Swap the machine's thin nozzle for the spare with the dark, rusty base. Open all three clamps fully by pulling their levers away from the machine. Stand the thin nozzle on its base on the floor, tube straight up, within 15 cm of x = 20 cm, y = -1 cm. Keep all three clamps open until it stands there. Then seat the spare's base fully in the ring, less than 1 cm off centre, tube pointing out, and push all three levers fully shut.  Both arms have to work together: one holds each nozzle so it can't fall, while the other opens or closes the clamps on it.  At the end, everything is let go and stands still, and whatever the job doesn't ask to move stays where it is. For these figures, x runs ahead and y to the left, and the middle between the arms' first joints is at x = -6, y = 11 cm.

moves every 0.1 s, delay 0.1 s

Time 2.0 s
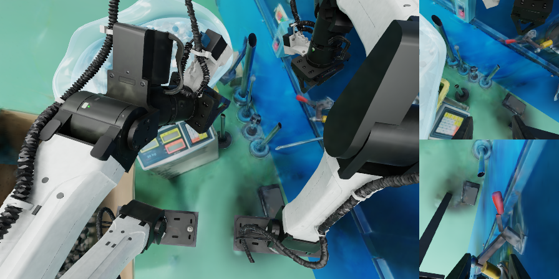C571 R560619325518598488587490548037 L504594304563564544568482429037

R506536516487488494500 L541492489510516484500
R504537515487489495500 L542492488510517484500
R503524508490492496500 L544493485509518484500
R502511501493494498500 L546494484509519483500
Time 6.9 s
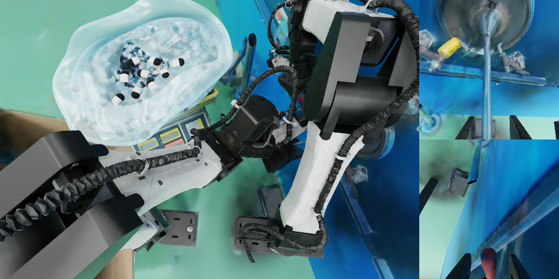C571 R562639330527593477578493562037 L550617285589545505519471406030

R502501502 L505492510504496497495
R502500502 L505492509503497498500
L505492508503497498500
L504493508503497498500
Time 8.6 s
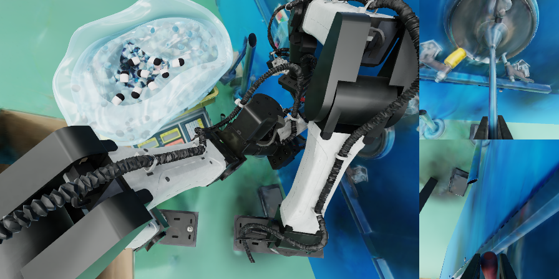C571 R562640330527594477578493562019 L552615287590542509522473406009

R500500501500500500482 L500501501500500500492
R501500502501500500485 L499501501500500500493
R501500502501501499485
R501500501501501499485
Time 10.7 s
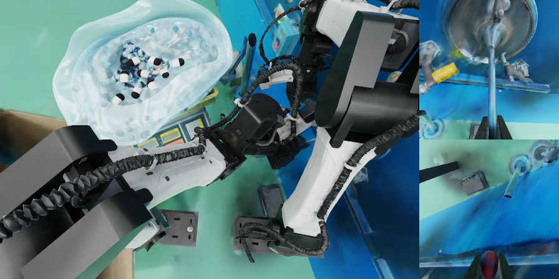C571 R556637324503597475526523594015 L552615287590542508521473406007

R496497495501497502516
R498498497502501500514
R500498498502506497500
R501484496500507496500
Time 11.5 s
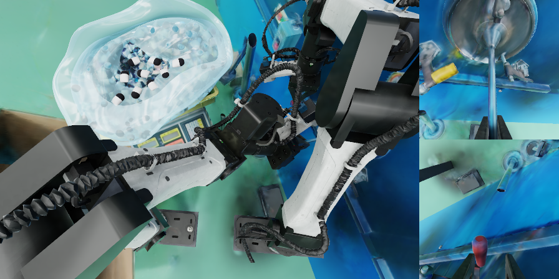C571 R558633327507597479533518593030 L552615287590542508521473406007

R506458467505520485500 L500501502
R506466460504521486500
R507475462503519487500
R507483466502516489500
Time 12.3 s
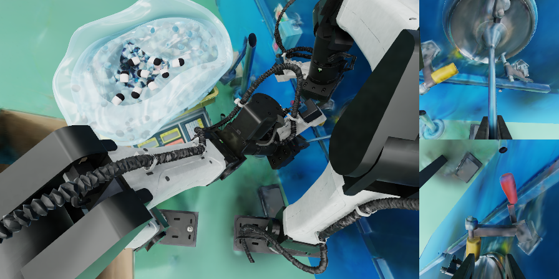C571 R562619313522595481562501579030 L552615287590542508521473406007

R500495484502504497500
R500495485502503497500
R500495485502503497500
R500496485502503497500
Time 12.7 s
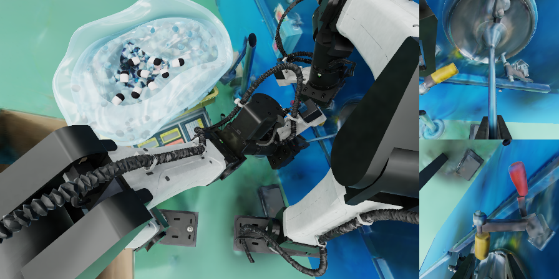C571 R563619310524595479565500576030 L552615287590542508521473406007

R500495488502502497500
R500495491503501498500
R500496493502501499500
R499496493
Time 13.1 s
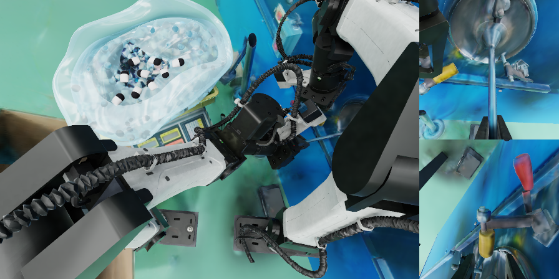C571 R563619308525595479566499575030 L552615287590542508521473406007

R500496493
R500496493
R500496494
R500497496
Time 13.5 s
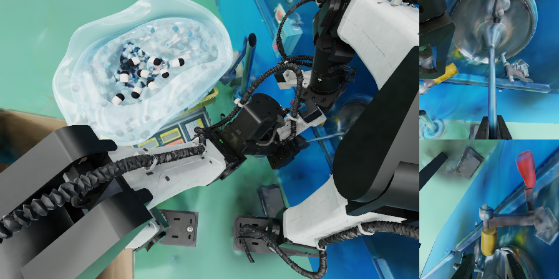C571 R563619307525595480566498575030 L552615287590542508521473406007

hold
hold
L500501502
hold
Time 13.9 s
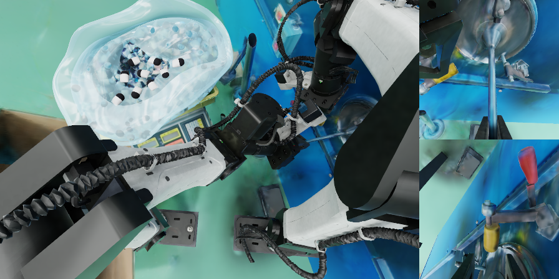C571 R563618306525595481566498575030 L552615287590542508521473406007

hold
R505506500501496500505
R510511500501493500505 L500500501
R511514499501493500500
R510514501501494500500
R506514500500495500500
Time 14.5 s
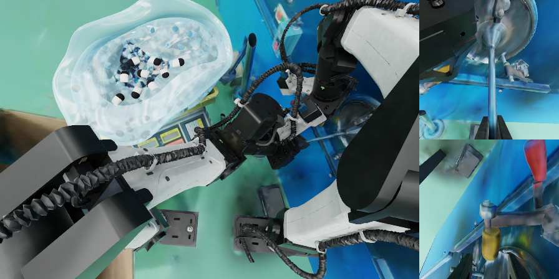C571 R565622305526595480565498576034 L552615287590542508521473406007

R504514497499496501500
R503510498499496501500
R502505500500497501500
R501502503500497501494
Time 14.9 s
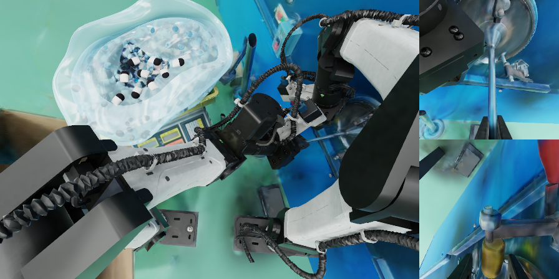C571 R566626303526595480565498576034 L552615287590542508521473406007

R500501502500497501494
R499501501499497501500
R499501501499497501500
hold
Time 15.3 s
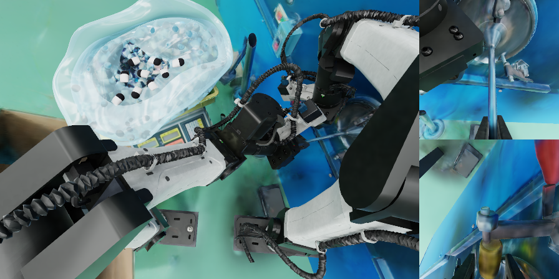C571 R567626303526595481564498577029 L552615287590542508521473406007

hold
R499501501500499500491
R499501501500499500491
R499501501500500500495
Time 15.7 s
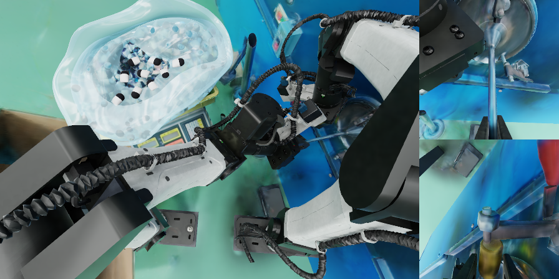C571 R567626303526595481563499578023 L552615287590542508521473406007

hold
hold
hold
R500501500500500500479
R500501500500500500479
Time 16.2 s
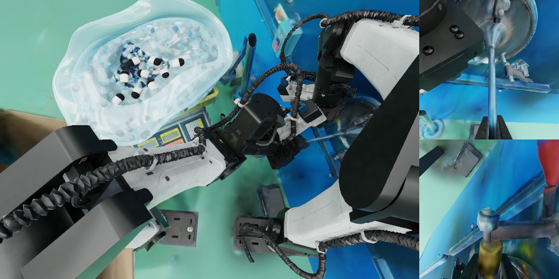C571 R567626303526595481563499578020 L552615287590542508521473406007

R500500501500499500482
R500500501500499500482
R501500501500499500482
R496502503503507499490
R491504505505514499490
R488505507507520499490
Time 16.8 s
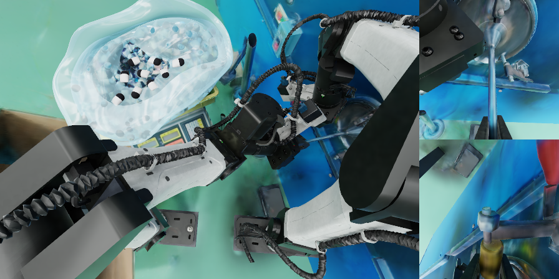C571 R567626303526595481565498576018 L552615287590542508521473406007

R485507509509524499490
R482508511510528498490
R481509513512532498490
R481510516513534498490
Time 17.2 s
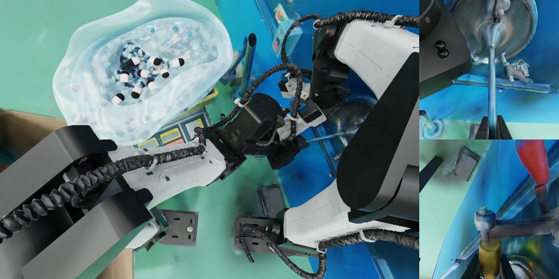C571 R565626304528594480575492566018 L552615287590542508521473406007

R481511518514536499490
R482512520515537499490
R483512521515537499490
R485512522516538499490
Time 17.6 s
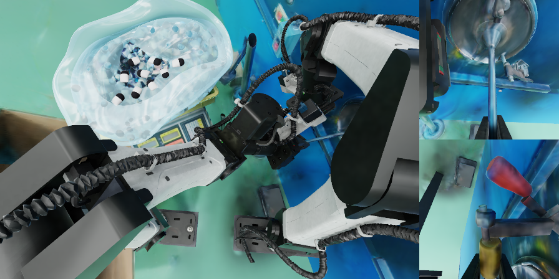C571 R561628305529594481586482547018 L552615287590542508521473406007

R486513524516538499490
R487513524516538499490
R488513525516538499490
R490513526516538499490
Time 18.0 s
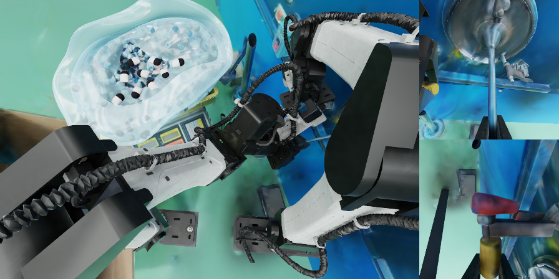C571 R558630308530594481594475523017 L552615287590542508521473406007

R491513526516537498490
R493512527516537498490
R495512527516537497490
R496512528516534498490
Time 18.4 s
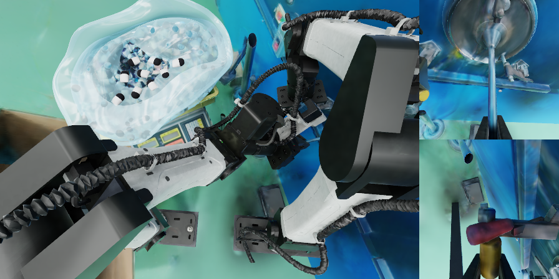C571 R556632311530594481595469497017 L552615287590542508521473406007

R498512528515531498490
R498511526514526500490
R499509524513522501490
R499507518510515502519
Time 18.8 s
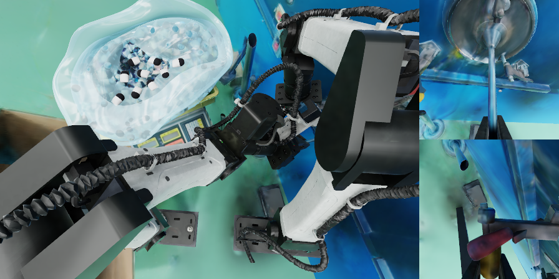C571 R556633312531593480593466486017 L552615287590542508521473406007

R500505511506508503519
R500502504502500505516
R501498493495489505500
R498491489493490505500
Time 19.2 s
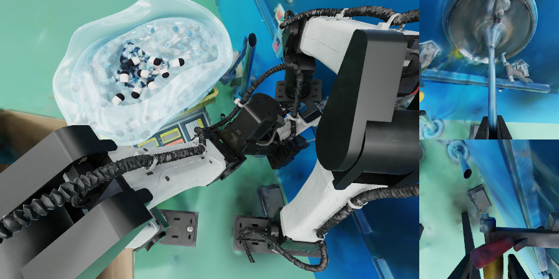C571 R556634315528594483593469483034 L552615287590542508521473406007

R496485487493494504500
R494481486493499503500
R495481489495501503500
R495479496498501502500
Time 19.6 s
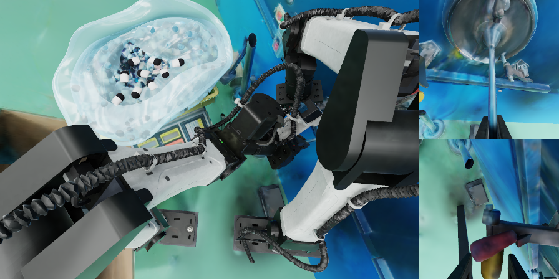C571 R556633312528594479595470491034 L552615287590542508521473406007

R495480500500501502500
R495480502501501501500
R495480502502501501500
R495480502
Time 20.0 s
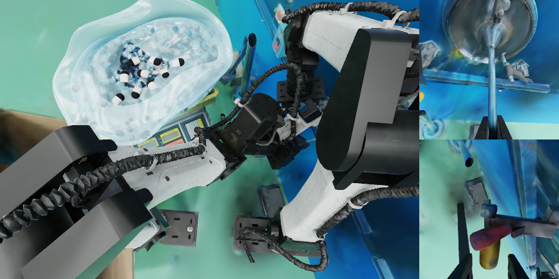C571 R556631313527594479595470492034 L552615287590542508521473406007

R494479503502501501500
R494481502
R494483500
R495485498
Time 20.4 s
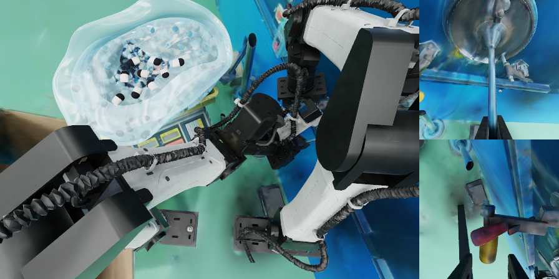C571 R555629314528594480595470492034 L552615287590542508521473406007

R495486498
R495486499
R495486499
R496488499
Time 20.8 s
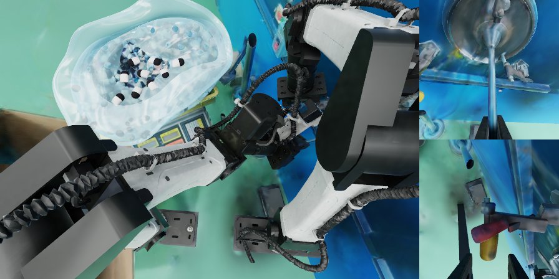C571 R555628314527594480595471492034 L552615287590542508521473406007

R497492498
R498498498
R499501499
hold
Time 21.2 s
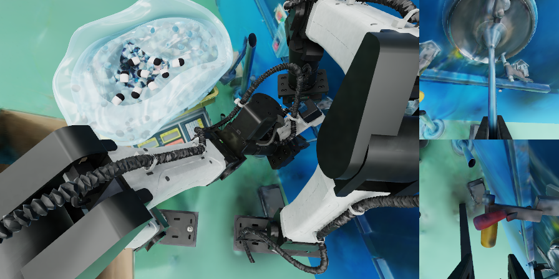C571 R554625314526594481595471491034 L552615287590542508521473406007

hold
hold
hold
hold
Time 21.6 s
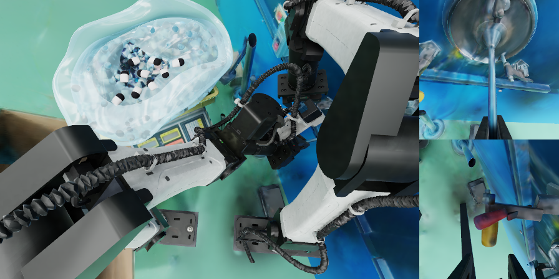C571 R554625314526595481595471490034 L552615287590542508521473406007

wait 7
R500492505508501504493
R499484510515502508493
R500473514522503511495
R501466515527503512500
R504464511527503512500
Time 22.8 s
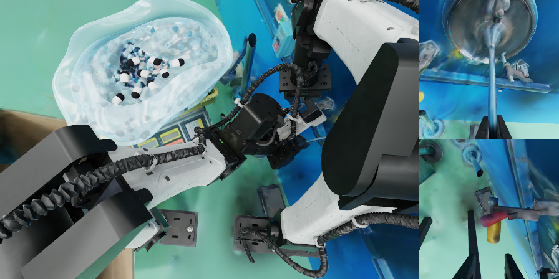C571 R553619317520598493597479485028 L552615287590542508521473406007

R504465510527503511500
R505464510527501510500
R505463510528500510500
R505460508529499509500
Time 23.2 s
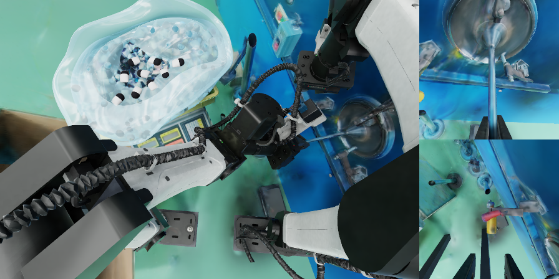C571 R555607318511598517597494476028 L552615287590542508521473406007

R505458507530498508500
R505457503531496506500
R505457502532494504500
R504457499532493503500
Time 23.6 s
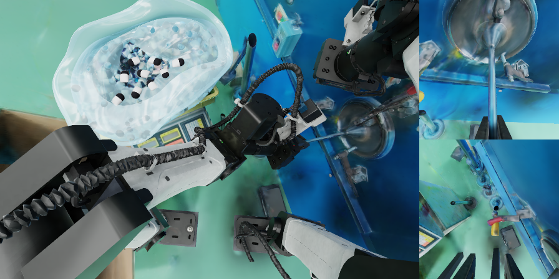C571 R557594316504591542596508474028 L552615287590542508521473406007

R504456498533492501500
R504455496534492500500
R504454495534492498500
R505453494535491496500
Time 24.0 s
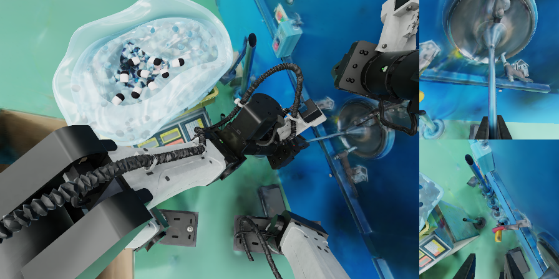C571 R558582311501576565596518478028 L552615287590542508521473406007

R506452494535491494500
R508452492535491491500
R508450491535491488500
R511451489533492484500
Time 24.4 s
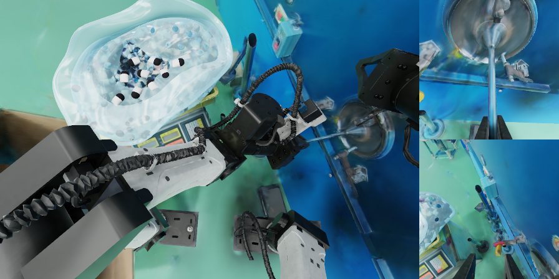C571 R562571306501555584596521484028 L552615287590542508521473406007

R513452488532493481500
R520459485528497478500
R526466483524500476500
R521474487519500479500
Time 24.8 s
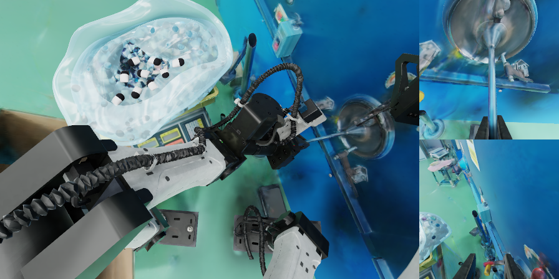C571 R568561299509532594598514486028 L552615287590542508521473406007

R520485492514501481500
R518495495510501484500
R519499495507502486500
R514502497505501489500
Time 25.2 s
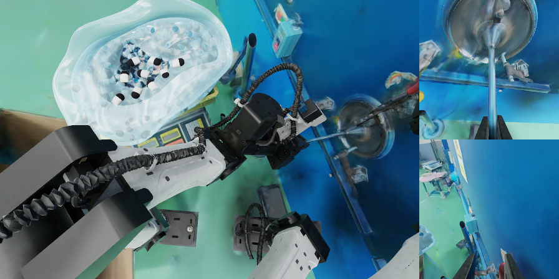C571 R576560296517521596598507482028 L552615287590542508521473406007

R508503500504499490500
R505507502503498493500
R505507502502498493500
R505506502502498494500
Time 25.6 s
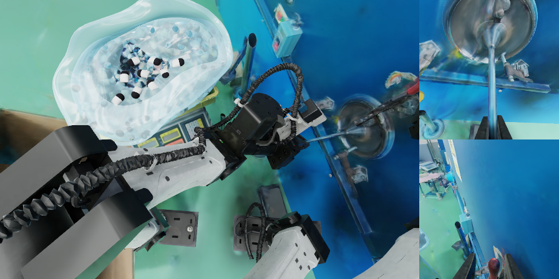C571 R578562296518520596598506480028 L552615287590542508521473406007

R505506502502498494500
R504507502502498494500
R504507502502498494500
R504505502502498494500
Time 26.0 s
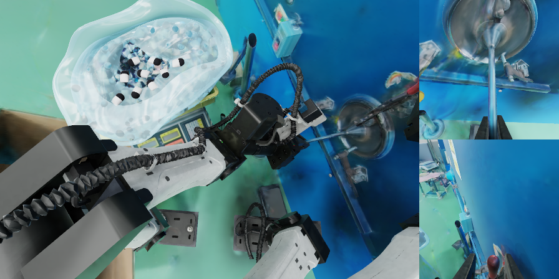C571 R578564296518521596598507480028 L552615287590542508521473406007

R504502502502498494500
R503499501503498493500
R502498501503498493500
R502498501503498493500
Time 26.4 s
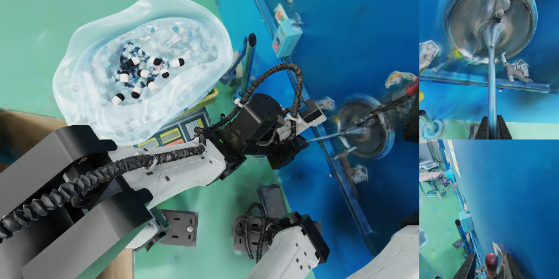C571 R578566296518521596598508480028 L552615287590542508521473406007

R503499501503499493500
R503498501502499494500
R503496500502499494500
R503495500502500496500
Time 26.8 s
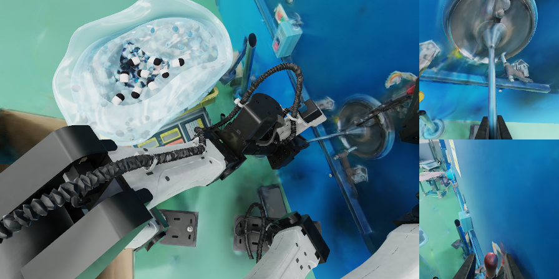C571 R579567296517520597598505482028 L552615287590542508521473406007

R501497500
hold
hold
hold
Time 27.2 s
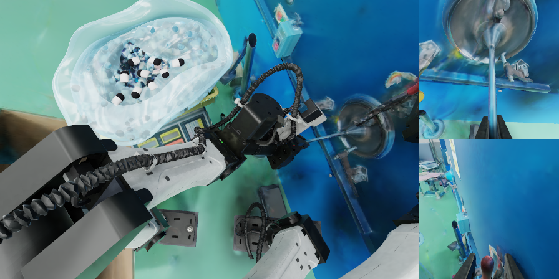C571 R579566296517518597598502482028 L552615287590542508521473406007

hold
R500505503500501500500
R501510506501502498500
R500518507500501500500
R498520508499501501500
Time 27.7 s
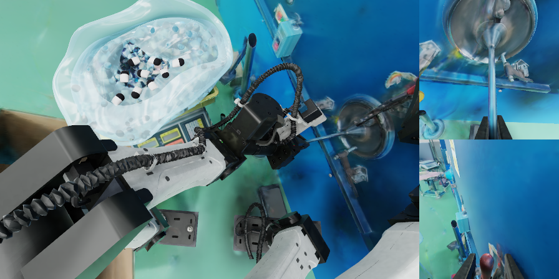C571 R579569297517518597598502482028 L552615287590542508521473406007

R499510505
R501503503
R503498501
R502498501
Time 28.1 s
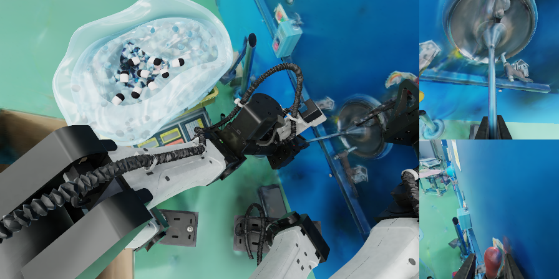C571 R578573299516519597599502483028 L552615287590542508521473406007

R502498501
hold
hold
R501499500500501500489
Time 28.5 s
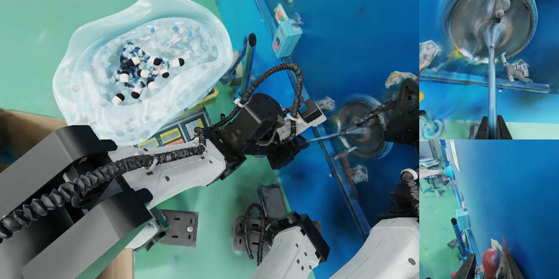C571 R579573299517519597598502482028 L552615287590542508521473406007

R500499500501501500488
R500499500501500500493
hold
hold
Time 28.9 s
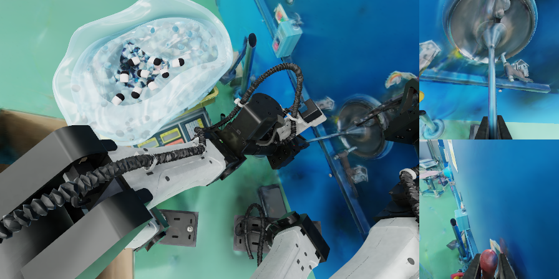C571 R579573299518519597598503481016 L552615287590542508521473406007

hold
R499500499499501504484
R499500499498501509484
R499495500500500501488
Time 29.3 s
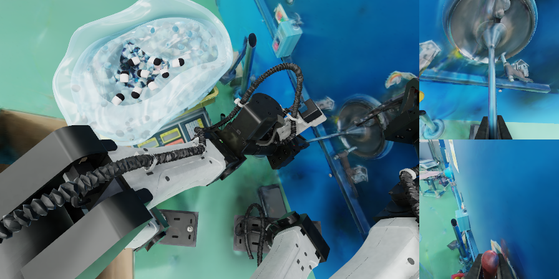C571 R579573299518518597598503482013 L552615287590542508521473406007

R498489500501499493488
R497485500503498485488
R495480499505497478490
R492478499506496470490
R490476498507496465490
R489474498508495462490
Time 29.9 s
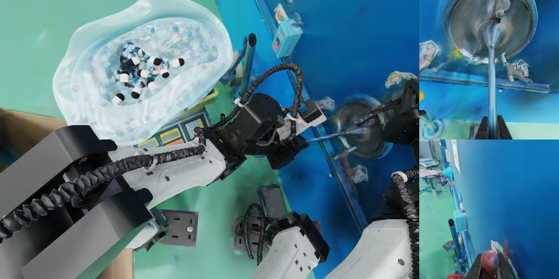C571 R578573299518515597598495483013 L552615287590542508521473406007

R488473498508495460490
R486471497508494458490
R485469497509494456490
R484468496509494454490
